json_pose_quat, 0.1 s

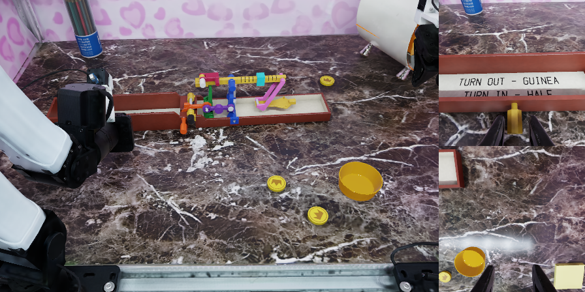R 284 -299 174, 24 0 -97, 2 -100 0, 36. L 321 262 52, 88 2 -48, 2 -100 0, 26. Camera -219 45 540, 70 1 -72, 0 -100 -2
{"right": {"position": [0.284, -0.299, 0.174], "rotation": [0.001, -0.992, -0.009, -0.122], "gripper": 0.036}, "left": {"position": [0.321, 0.262, 0.052], "rotation": [0.004, -0.860, -0.011, -0.511], "gripper": 0.026}}

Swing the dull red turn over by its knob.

{"right": {"position": [0.318, -0.288, 0.156], "rotation": [-0.001, -0.986, 0.001, -0.165], "gripper": 0.046}, "left": {"position": [0.306, 0.264, 0.053], "rotation": [0.009, -0.869, -0.017, -0.494]}}
